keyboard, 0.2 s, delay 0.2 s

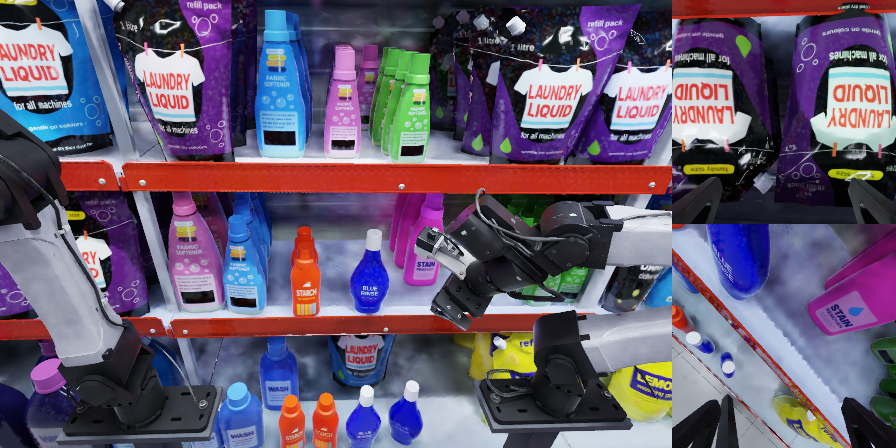R 206 404 482, -24 75 62, 61 -38 69, 92. L -562 293 418, -1 56 83, -100 0 -1, 92. Camera 519, 1 49 87, 100 -1 0

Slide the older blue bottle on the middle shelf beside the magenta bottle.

R> a22 r1 w3 i4 e4 j5
